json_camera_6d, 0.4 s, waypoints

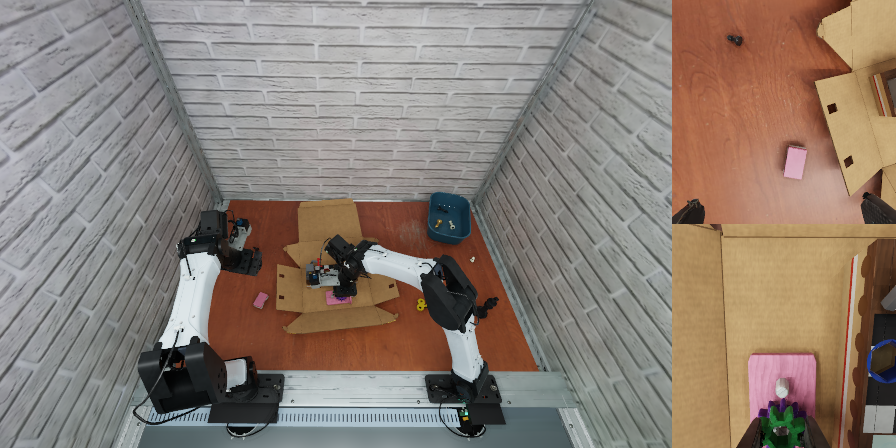R 3 227 912, -31 62 72, -11 -77 62, 25. L -270 116 804, 6 26 96, 98 14 -10, 85. Camera 901, 1 -63 -78
{"right": {"position": [0.003, 0.227, 0.912], "rotation": [-0.945, -0.117, -0.305, -0.106, -0.774, 0.624], "gripper": 0.025}, "left": {"position": [-0.270, 0.116, 0.804], "rotation": [0.163, -0.956, 0.244, 0.985, 0.142, -0.099], "gripper": 0.085}}

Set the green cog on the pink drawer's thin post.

{"right": {"position": [-0.008, 0.227, 0.909], "rotation": [-0.929, -0.130, -0.346, -0.123, -0.775, 0.620], "gripper": 0.022}, "left": {"position": [-0.270, 0.116, 0.804], "rotation": [0.162, -0.956, 0.244, 0.985, 0.142, -0.098], "gripper": 0.085}}
